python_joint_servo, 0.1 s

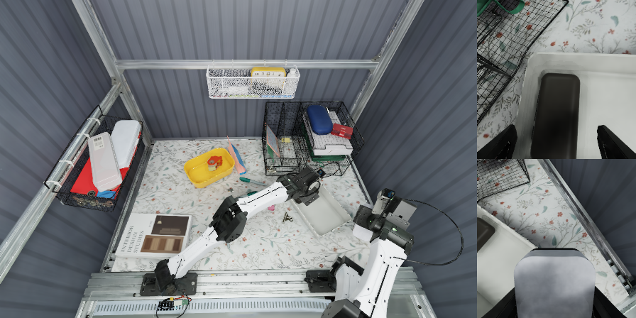R joints -41 40 41 -51 -7 -9, 179 -428 177, 56 -33 -76, -49 -87 1, 59. L joints -60 154 144 -39 -6 4, 352 -262 81, 42 -52 -74, -84 -53 -11, 81. Camera -123 55 895, 63 -1 -78, -2 -100 0
right.servo_j([-0.718, 0.699, 0.711, -0.890, -0.120, -0.149])
right.gripper.move(0.059)
left.servo_j([-1.042, 2.681, 2.509, -0.675, -0.111, 0.071])
left.gripper.move(0.081)

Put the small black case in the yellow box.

right.gripper.move(0.018)
left.servo_j([-1.041, 2.692, 2.531, -0.691, -0.109, 0.074])
left.gripper.move(0.082)
